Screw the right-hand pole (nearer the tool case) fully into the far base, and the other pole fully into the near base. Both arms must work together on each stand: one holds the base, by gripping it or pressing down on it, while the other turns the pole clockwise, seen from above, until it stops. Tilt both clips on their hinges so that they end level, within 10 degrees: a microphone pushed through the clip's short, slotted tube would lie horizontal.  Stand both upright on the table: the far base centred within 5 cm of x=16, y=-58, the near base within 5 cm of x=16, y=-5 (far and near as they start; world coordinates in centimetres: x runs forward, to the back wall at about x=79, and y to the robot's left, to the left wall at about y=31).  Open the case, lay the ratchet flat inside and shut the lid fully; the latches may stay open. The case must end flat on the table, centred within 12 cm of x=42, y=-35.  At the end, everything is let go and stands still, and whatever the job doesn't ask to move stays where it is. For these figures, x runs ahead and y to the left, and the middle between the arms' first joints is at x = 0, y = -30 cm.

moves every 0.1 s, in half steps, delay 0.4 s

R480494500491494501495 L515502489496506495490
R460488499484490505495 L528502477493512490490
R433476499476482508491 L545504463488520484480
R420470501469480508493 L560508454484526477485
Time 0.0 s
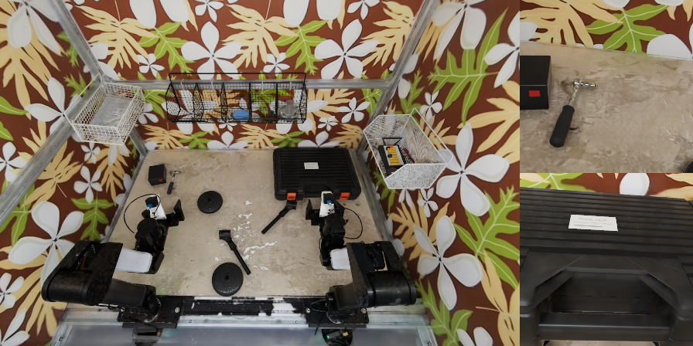C552 R558695367506524597600492496091 L406692366491518598599494510090

R439494497467484506500 L552520463482522481492
R440512489457486506493 L557536456473524480482
R435520485451484504493 L561544448468526479482
R441506486461486504500 L555538453472524481490
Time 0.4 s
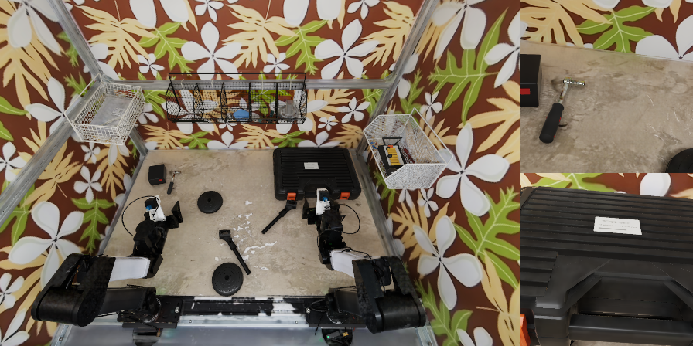C552 R551690368498528596600494504082 L409689363496518598599489506070

R436490487464486504492 L557536446470524482481
R433494479461484504492 L560546439463526483481
R439494480465486503500 L553542444467524485490
R435502475464486501493 L551536441467522485482
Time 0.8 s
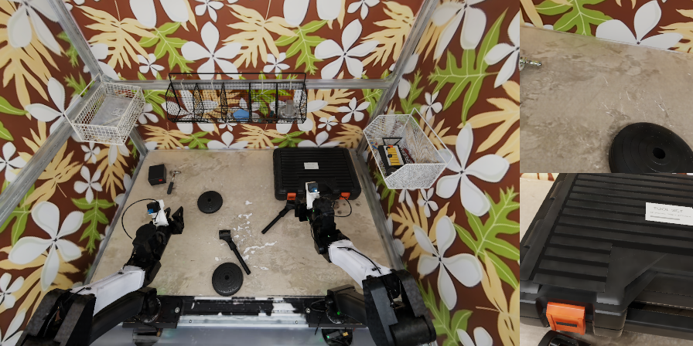C552 R540689368489544589599497514074 L418689357510522597598479494049

R434516466459486498493 L554540434463522487483
R438516468462486498500 L552536438465522489491
R438508468464488499493 L548524436467520489493
R438506466463488497493 L546516434469520488493
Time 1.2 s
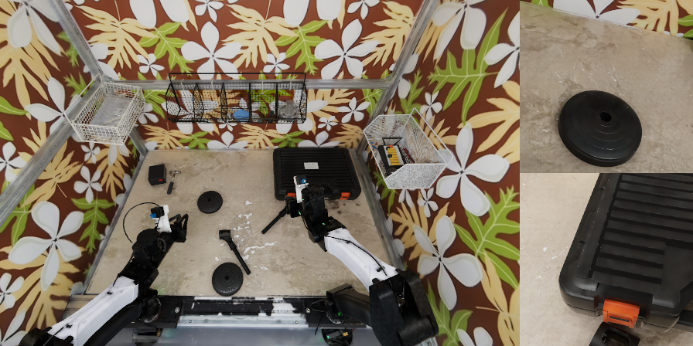C552 R529685367481556581597501523065 L426690349525529593594470484026

R437506464465488496500 L548514433470520489500
R434506464466488495500 L544512428469518491496
R437508461465488493500 L542512425468516493500
R439506463464488491500 L538508426468516493500
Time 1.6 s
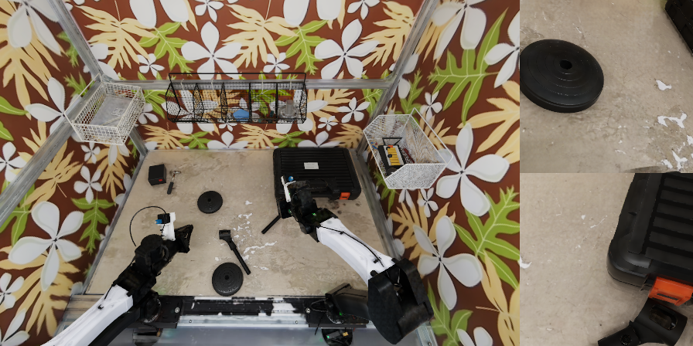C552 R519686363476569568595504530055 L435694340538539584589461478006

R441506459466490490500 L529504425469512495500
R443510455465490489500 L524504424470508497500
R444512449465490489500 L526500420472510498500
R446518445462490485500 L520502422473506500500
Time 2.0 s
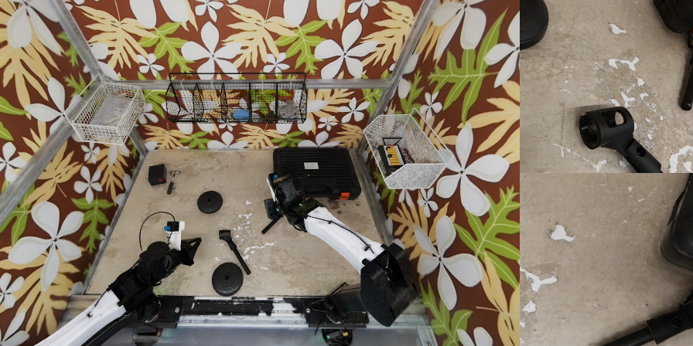C552 R508687359473580554593506537054 L444696327553548570583453470000

R448520439463490483500 L515502428474502502500
R454520437466490483500 L510500436477498502500
R454524432466490480500 L507504448482494503500
R451524429464490477500 L507506455485492503500
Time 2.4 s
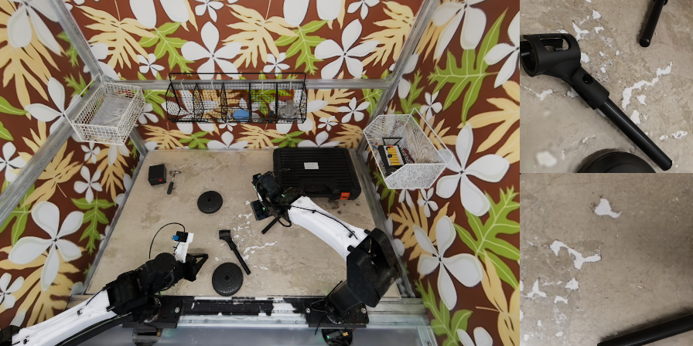C552 R497688354474588540590507543054 L452698313562556555577447466000

R458522439468492479500 L505502469491490501500
R459524433468492476500 L505498484494488499500
R465522431468492473500 L507496493498486497500
R466518436471492474500 L508494497499486496500
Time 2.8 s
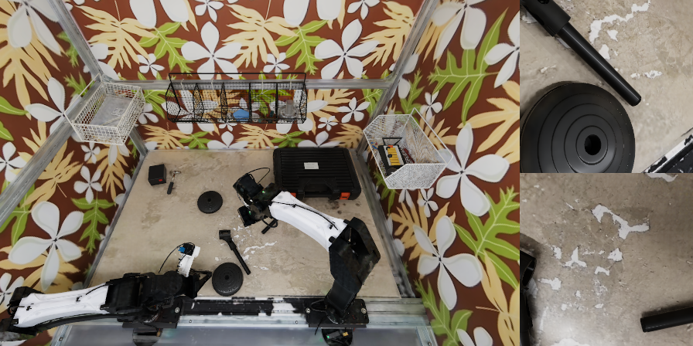C552 R487691347479595524588507548054 L456700299566563541575444466000

R473526443475494476500 L508488501501490494500
R489530451476496478500 L506484508503490493500
R496530461480498480500 L505482511503492493500
R497524468483498483500 L504484509504494495500
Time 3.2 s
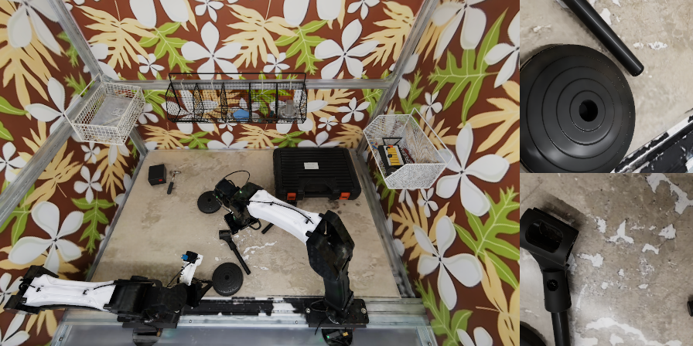C552 R477694339487599511585505553054 L457703294564567538577445468000

R500514473488500487500 L503484508504494495500
R504514478490500490500 L501486509505494496500
R505514484493500493500 L500486507503496498500
R507518485493500493500 L500488507
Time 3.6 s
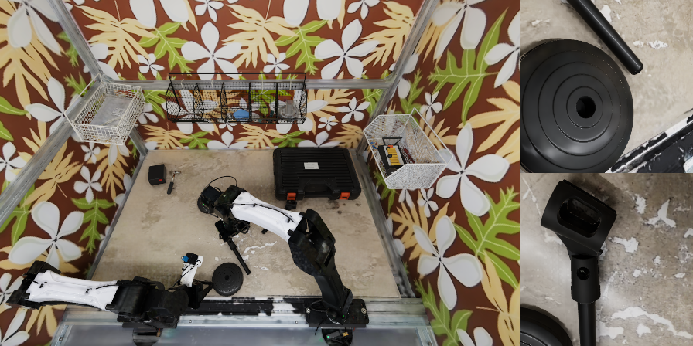C552 R473698334495600502583503555054 L458704293564567539577444471000

R507524485494500492500 L502488506
R508530484493500490500 L502488506
R508534484493500490500 L502488506
R508528484494500492500 L502488506
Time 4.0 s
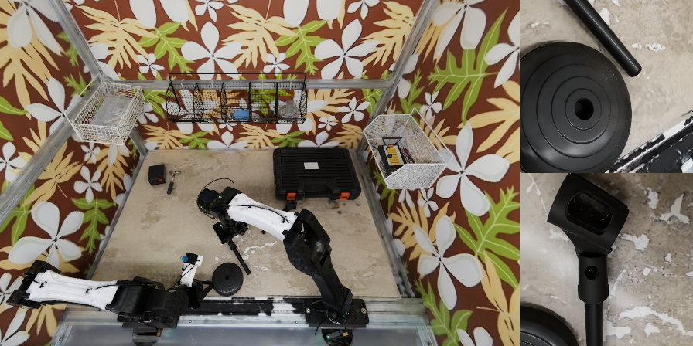C552 R471700332497600500583502556054 L458703294564566540577443471000

R508522484494500492500 L502488506
R507516485494500492500 L501488504
R508514487495500494500 L502488503
R508514487494500492500 L501488504
R508512487494500492500 L502488506
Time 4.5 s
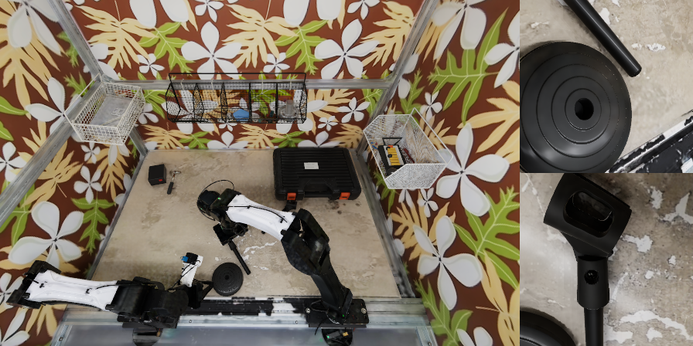C552 R472702332498600500583502556054 L458703294564566540577443471000

R509512486494500492500 L502488506
R509512486494500492500 L502488506
R509512486494500492500 L502488506
R509512486494500492500 L502488506
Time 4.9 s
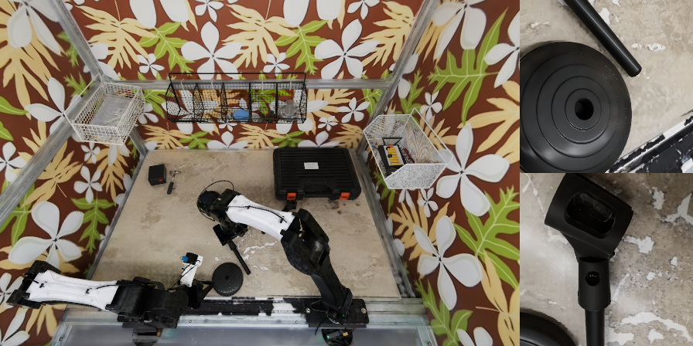C552 R471703332498600500583502556054 L458703294564566540577443471000

R509512486494500492500 L502488506
R509512486494500492500 L502488506
R509510489495500494500 L501488504
R509506491496500495500 L501488504
R506502495 L502488503
R506502495 L502488506
R506502495 L502488506
R506500495 L502488506
R506500495 L501488504
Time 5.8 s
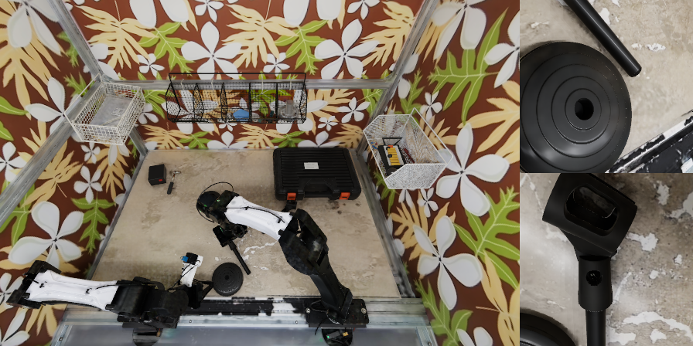C552 R472704331500600499583501556054 L458703294564566540577443471000

R506500495 L502488506
R506502495 L502488506
R505500496 L502488506
R505500496 L501488504
R505502496 L502488503
R503500498 L502488503
R503500498 L502488506
R503500498 L502488506
R503500498 L502488506
R503500498 L502488506
R505510489499500498495 L502488506
R506520481497500500495 L502488506
R505532472 L501488504
R501532470501502504500 L502488503
R494530477503502508500 L501488504
R488526484505504511500 L502488506
R485518496507504513500 L502488506
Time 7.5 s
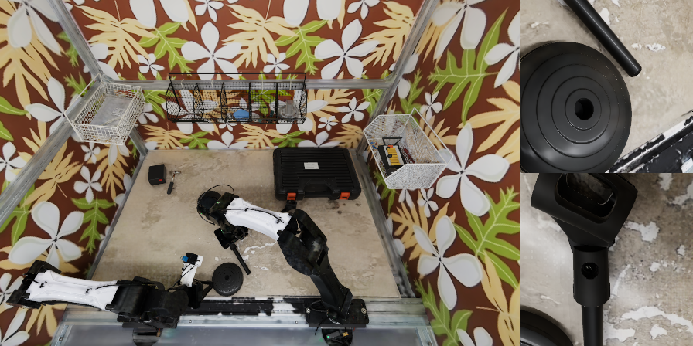C552 R473707329503600496583500556049 L458703294564566540577443471000

R482514503508502514500 L502488506
R483504507507502513500 L502488506
R483502507507502513500 L502488506
R485502506507502510500 L502488503
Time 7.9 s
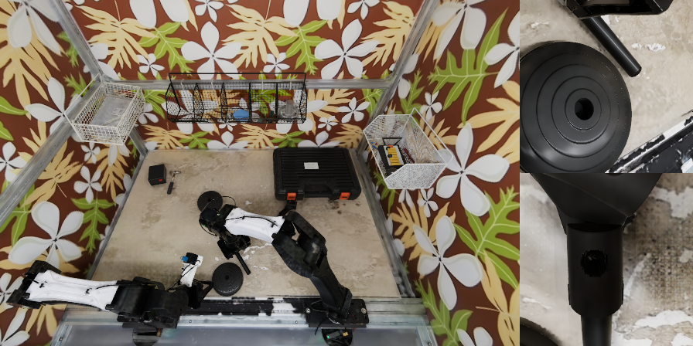C552 R475716323506600494583498556049 L458703294564566540577443471000

R489506505506500508500 L501488504
R491504504505500506500 L502488506
R492506506504500505500 L502488506
R494508505 L501488504
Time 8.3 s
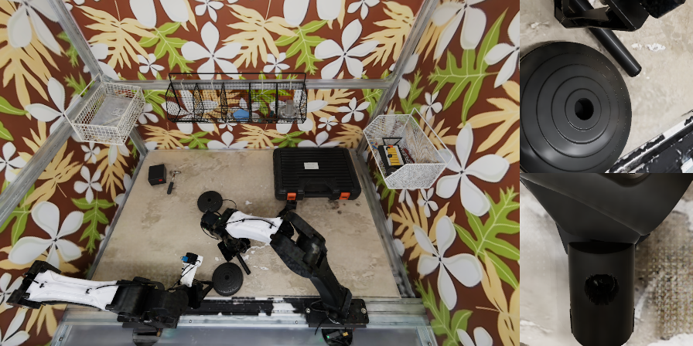C552 R475720323504600496584499555049 L458703294564566540577443471000

R495512504 L501488504
R497512502 L502488506
R497510502 L502488506
R498506501 L502488506
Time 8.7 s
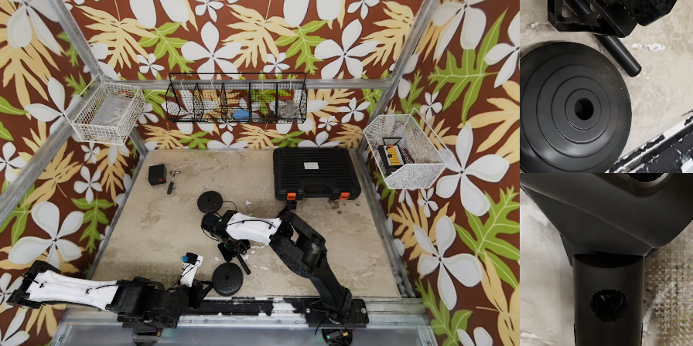C552 R474721323502600496584500555049 L458703294564566540577443471000

R498504501 L502488506
R500504500 L501488504
R500504500 L502488503
R500504500 L501488504
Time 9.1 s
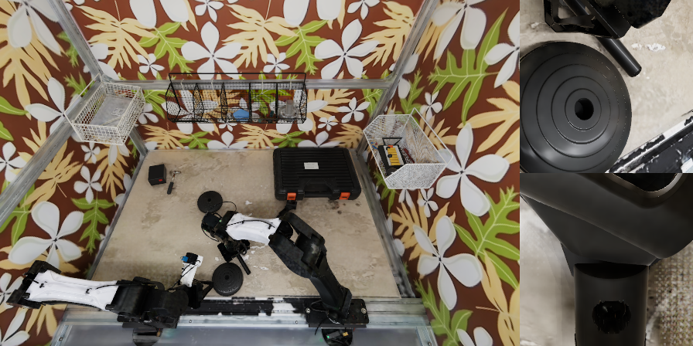C552 R474722323502600497584500555049 L458703294564566540577443471000

R500504500 L502488506
R500504500 L502488506
L502488506
L502488506
L502488506
L501488504
L501488504
L501488504
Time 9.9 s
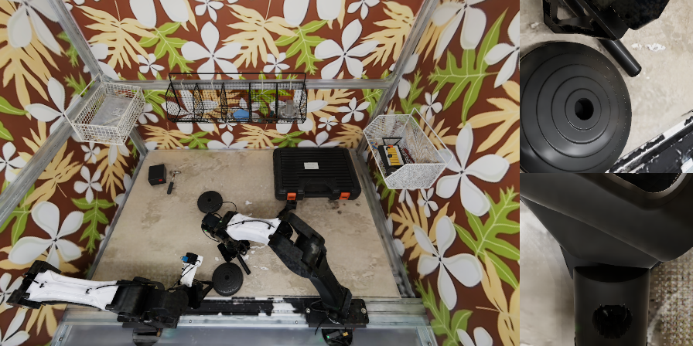C552 R474723323501600497584501555049 L458703294564566540577443471000

L502488506
L502488506
L502488506
L502488503
L502488503
L501488504
L502490506
L501490504
L501490504
L502490503
L501490504
L502490503
L501490504
L501490504
R500500500500500500460 L501490504
R500500500500500500460 L502490503
R500500500500500500471 L502490503
R500500500501500502485 L501490504
R500500500501500502486 L501490504
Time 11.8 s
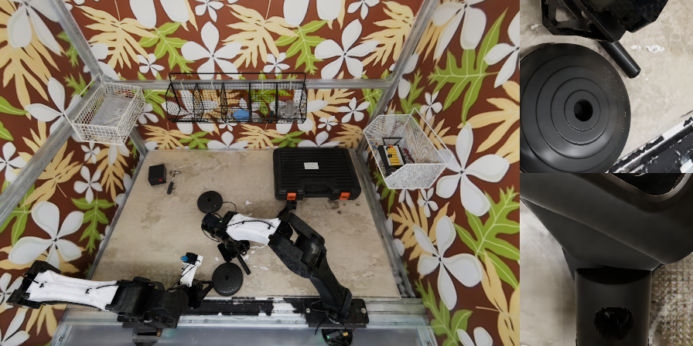C552 R473723323501600497584501555039 L458703294564566540577443471000

R500500500500500500486 L502490503
R502482499 L502490503
R502466499 L502490503
R500444500 L501490504
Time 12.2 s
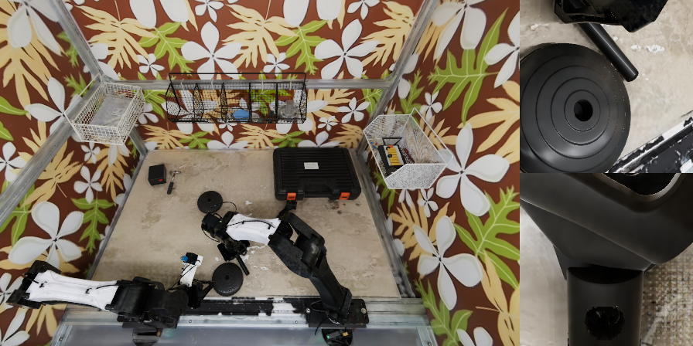C552 R473723323501600497584501554016 L458703294564566540577443471000

R500422500 L501490504
R495426504 L501490504
R492436506503500508490 L502490503
R494450505503500508490 L502490503
R492456506504500509490 L501492504
R490456507504500509490 L500494503
R489456508505500511490 L500494503
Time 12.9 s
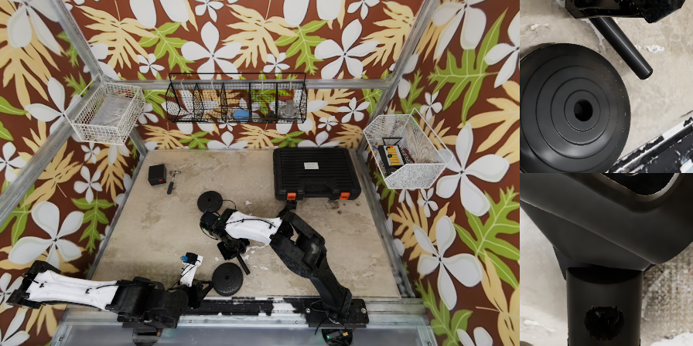C552 R474719323504600495584499554016 L458703294564566540577443471000

R489456508507500510490 L500494503
R487456509505500511490 L500494503
R487456509505500511490 L500494503
R487456509505500511490 L500494503
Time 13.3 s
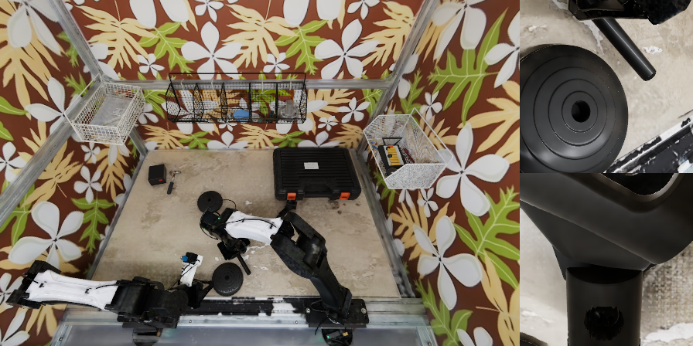C552 R475718322505600495584499554016 L458702294564566540577443471000

R487456509505500511490 L500494503
R487456509505500511490 L500494503
R487460509507500510490 L500496503
R490472507505500506490
R497490502
hold
R503506500
R501504502
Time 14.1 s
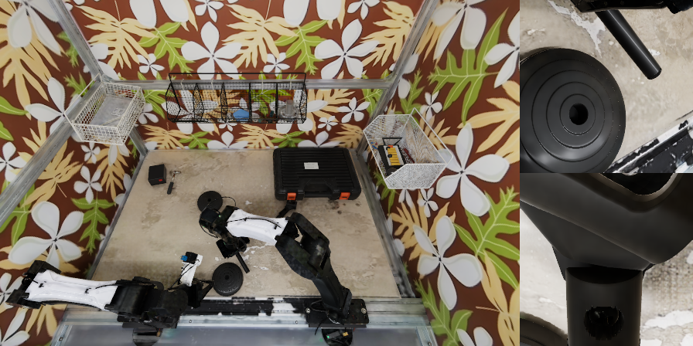C552 R473713323501600497584501554016 L458702294564565541577442471000

R501504502
R501504502
R498506501
R498506501
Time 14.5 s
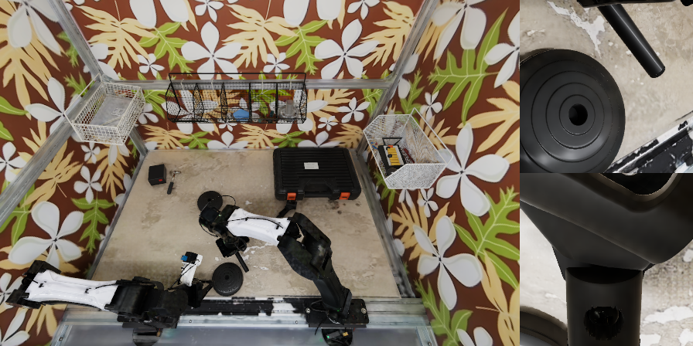C552 R473712323500600497584501554016 L459702294564565541577442471000

R500504503
R500504503
R498504501
R498488501498498501490
R498470501498496504490
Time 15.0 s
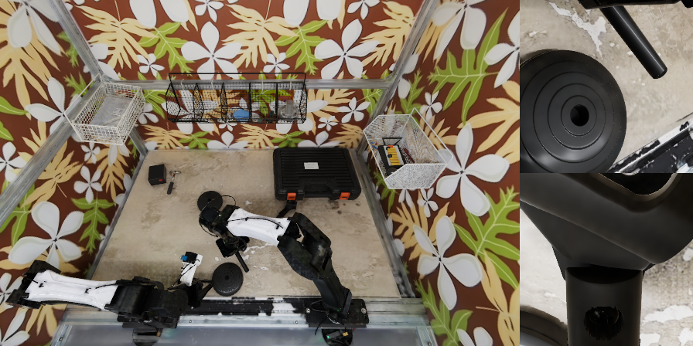C552 R473712323500600497584501554016 L458702294564565541577443471000

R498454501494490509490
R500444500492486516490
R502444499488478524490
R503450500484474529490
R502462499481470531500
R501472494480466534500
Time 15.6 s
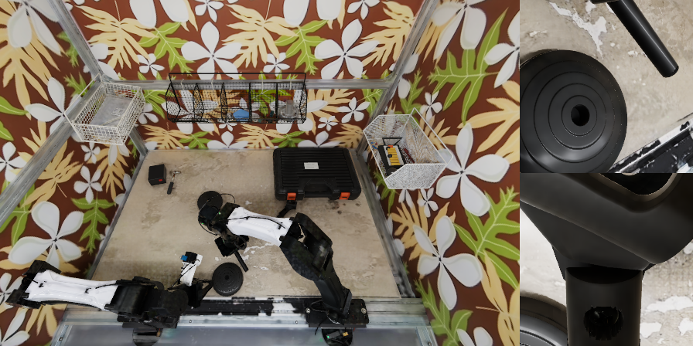C552 R473708323498600496583504556014 L458702294564565541577443471000

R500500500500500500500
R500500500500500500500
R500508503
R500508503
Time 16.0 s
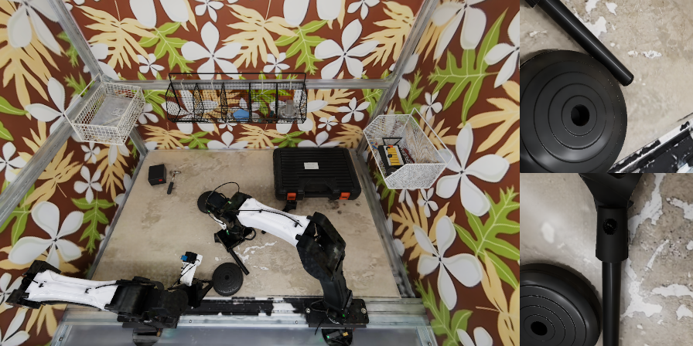C552 R473698324484598489575519563000 L458702294564565541577443471000

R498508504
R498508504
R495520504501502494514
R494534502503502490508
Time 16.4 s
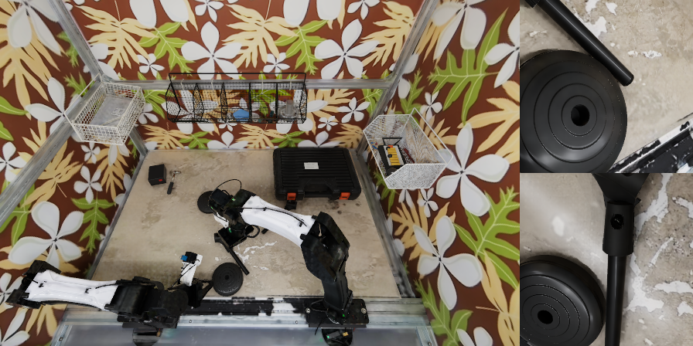C552 R473696324482598488574522564000 L458702294564565541577443471000

R491552501505504484513
R487570499509504479506
R483588500508506474515
R484596505510508473510
R487594507510508476511
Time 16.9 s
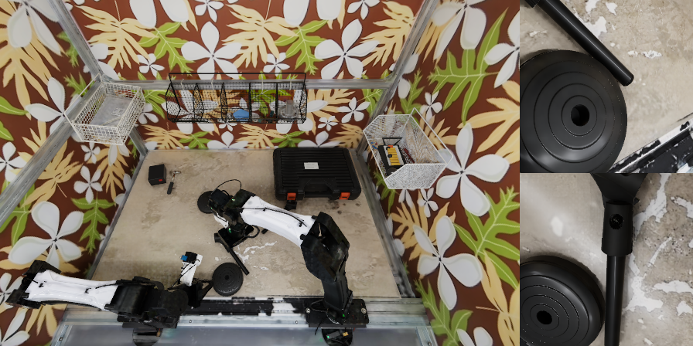C552 R473697324483598489574520564011 L458702294564565541577443471000

R488586511510508480506
R491564511509506486500
R494560512507506490500
R497560510506504491500
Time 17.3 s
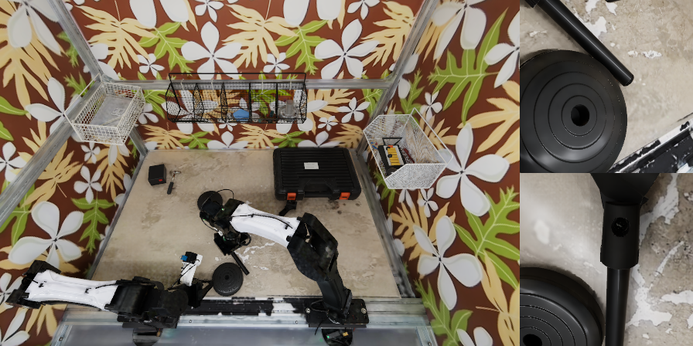C552 R471706321493599492576511564026 L458702294564565541577443471000

R499560508504502492500
R504564505503502490500
R508566501500502490500
R512566499499500488500
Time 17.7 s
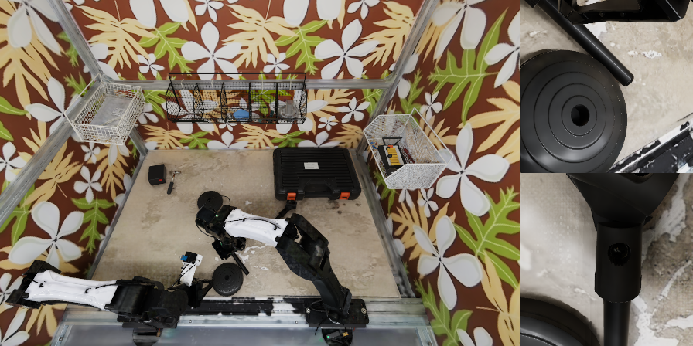C552 R470712322497600495578505562031 L458702294564565541577443471000

R510562497499500488500
R512560496499500488500
R512560496500500490500
R515560497499500488500
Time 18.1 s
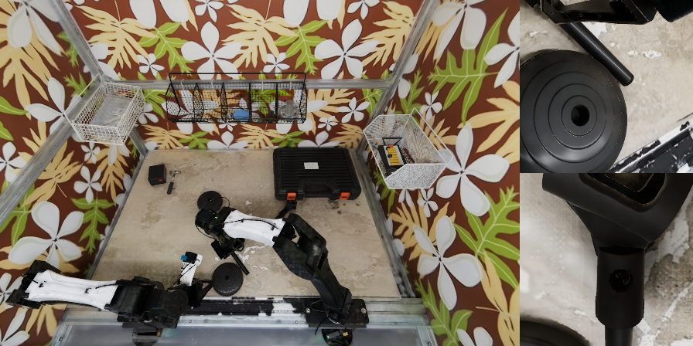C552 R468714323496600497579505562031 L458702294564565541577443471000

R515556497499500488500
R513552498497500490500
R515548497497500490500
R515546497497500490500
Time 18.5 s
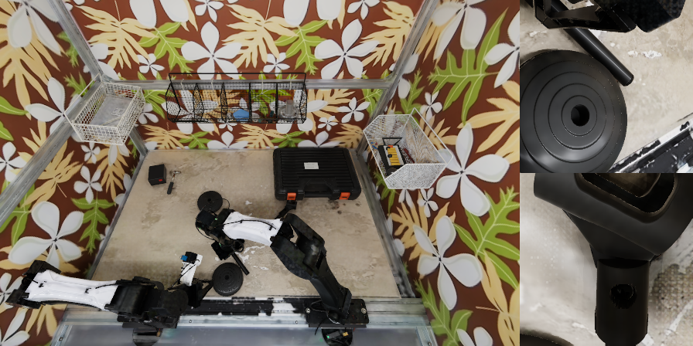C552 R468717323497600497579504562031 L458702294564565541577443471000

R516546495497500490500
R516546495497500490500
R516546495497500490500
R516544495497500490500
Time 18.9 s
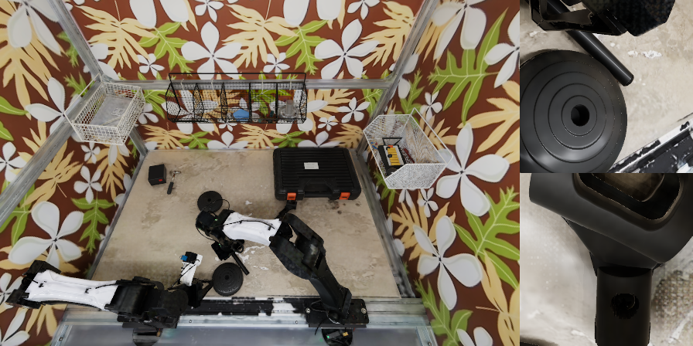C552 R468718323496600498579504562031 L458702294564565541577443471000

R516544495497500490500
R514540495497500490500
R509526499500500493500
R503508500
R500500500500500500500
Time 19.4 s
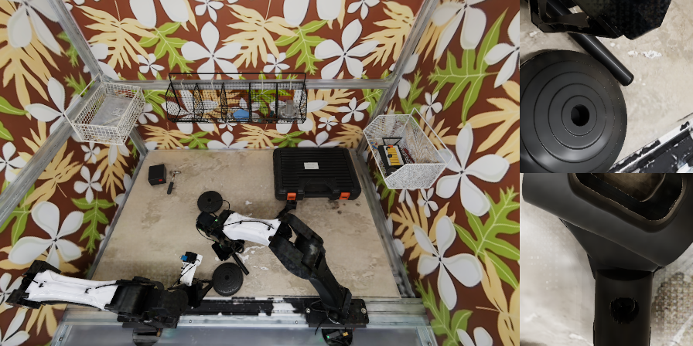C552 R468719323497600497579504562031 L458702294564565541577443471000

hold
hold
hold
R500498500
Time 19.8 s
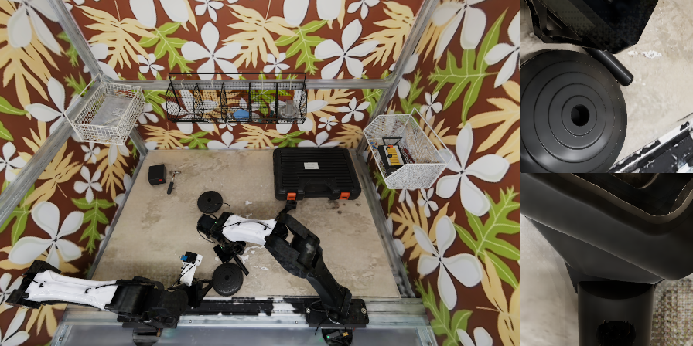C552 R470723322500600496579502562031 L458702294564565541577443471000

hold
R500496500
R500494500
R500494500
R500494500
R498494501500500500470
R498494501500500500470
R496494501501500502486
R496494501500500503486
R496494498500500503486
R496476498
R498460497
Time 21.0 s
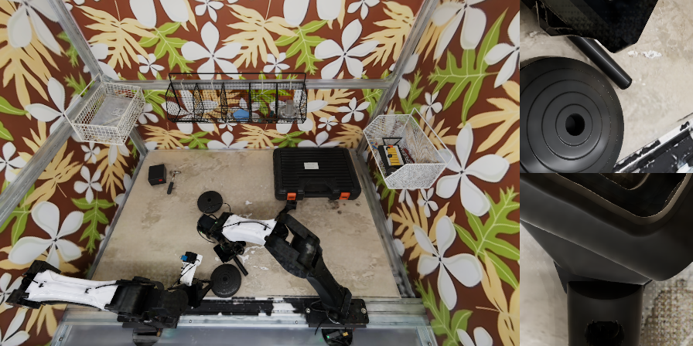C552 R470723323501600497578501562016 L458702294564565541577443471000

R496438498
R496416498
R493422500
R493436500502500506490
R494450499502500506490
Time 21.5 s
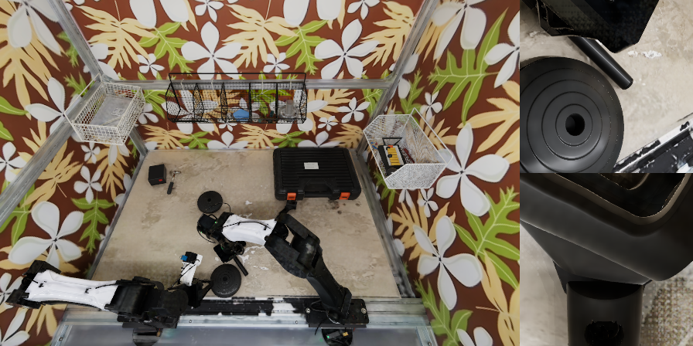C552 R470722322502600496578501562016 L458702294564565541577443471000

R494458499502500506490
R491458501503500508490
R490458503501500509490
R488460504501500509490
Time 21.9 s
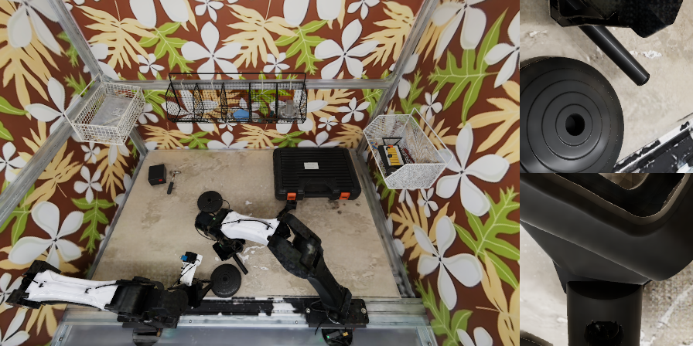C552 R471718322503600495579500562016 L458702294564565541577443471000

R488458504503500510490
R486460505504500509490
R488460504504500509490
R488460504504500509490
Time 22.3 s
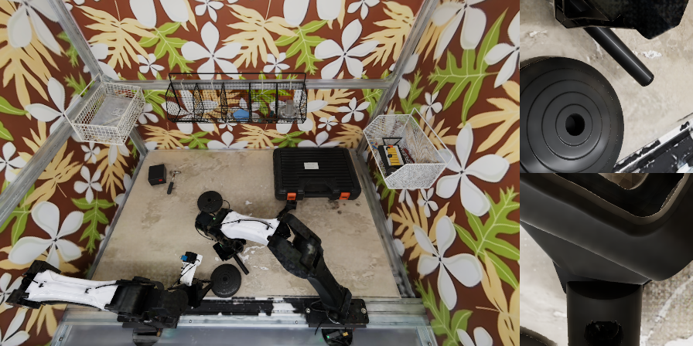C552 R471717322504600495579500562016 L458702294564565541577443471000

R488460504503500510490
R487460502503500510490
R488460504503500510490
R488460504504500509490
R488460504504500509490
R488460504504500509490
R488460504503500510490
R487460502503500510490
R488464504501500509490
R488468504503500508490
R490470503502500506490
R491472501502500506490
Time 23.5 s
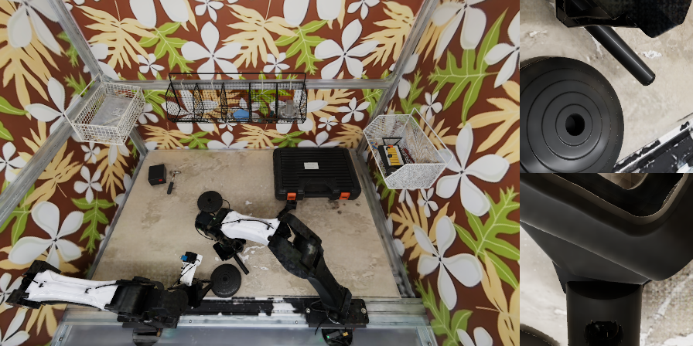C552 R471717322504600495579500562016 L458702294564565541577443471000

R491474501502500506490
R491474501502500506490
R491474501502500506490
R491458501501498509490
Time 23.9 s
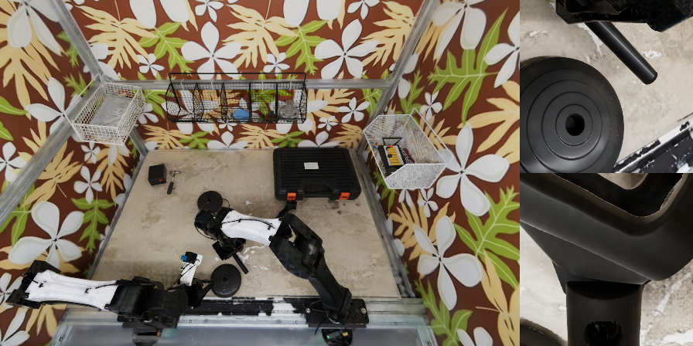C552 R471716322503600496579500562016 L458702294564565541577443471000

R493440500500498510490
R491422501496492518490
R491412501492488523490
R492414499488482531490
R494422499483476534490
R496430498482472540490
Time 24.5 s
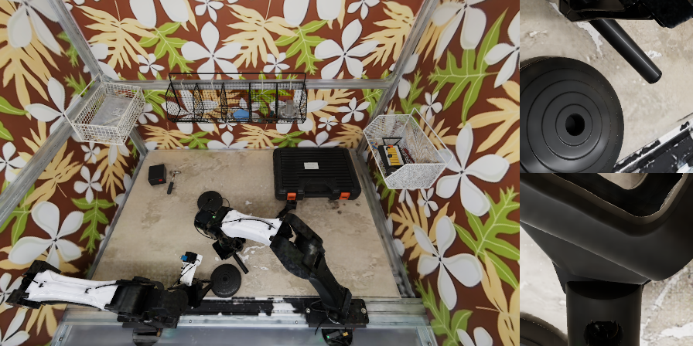C552 R471714322503600495578501562016 L458702294564565541577443471000

R495438494482468543490
R495444489483466544490 L501506504501510502500
R491446487484464546490 L501510509501520502500
R487446489486462549490 L502518513501534504500
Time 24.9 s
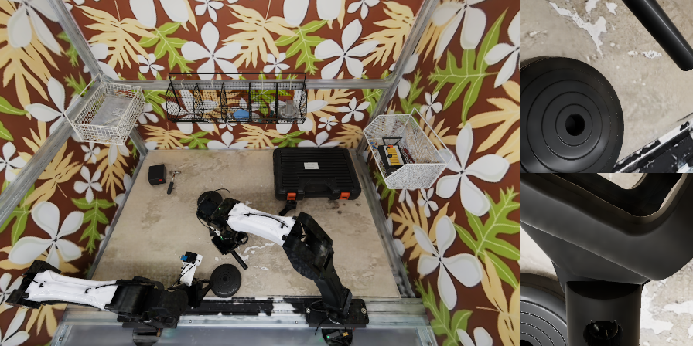C552 R470704322491599490573514567016 L458702294564565541577443471000

R486444491489462553490 L503532508502550506500
R486442491491464556490 L508542497501564509500
R483440490494464556490 L514538485500576507500
R483438490496464560490 L520532480501582504500
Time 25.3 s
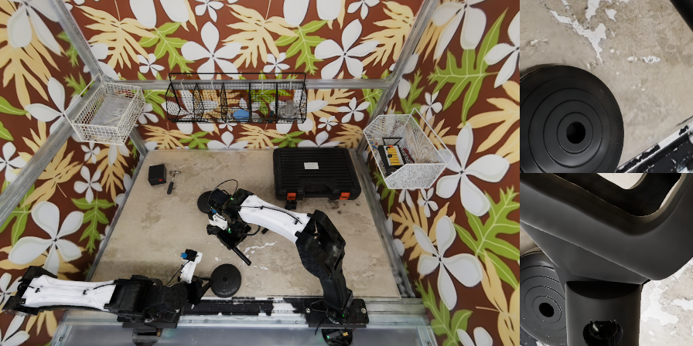C552 R471697322477595479560531574016 L458701297564565541576442471000

R483438490497464561490 L524528478503586500500
R483438490500464562490 L526520478504582495500
R484436492502464560490 L527508483506578488500
R483434490503466562490 L531492488510564483500
